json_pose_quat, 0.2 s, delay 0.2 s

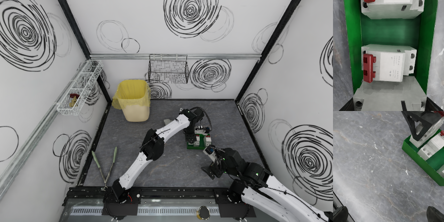R 136 -165 141, 46 47 -76, 71 -70 0, 90. L 328 -102 79, 2 -20 -98, -100 5 -3, 72. Camera -130 64 888, 65 0 -76, 0 -100 0
{"right": {"position": [0.136, -0.165, 0.141], "rotation": [0.136, -0.864, -0.362, -0.321], "gripper": 0.090}, "left": {"position": [0.328, -0.102, 0.079], "rotation": [0.063, 0.685, -0.721, 0.080], "gripper": 0.072}}

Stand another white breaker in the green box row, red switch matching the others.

{"left": {"position": [0.329, -0.106, 0.046], "rotation": [0.063, 0.688, -0.721, 0.053], "gripper": 0.031}}
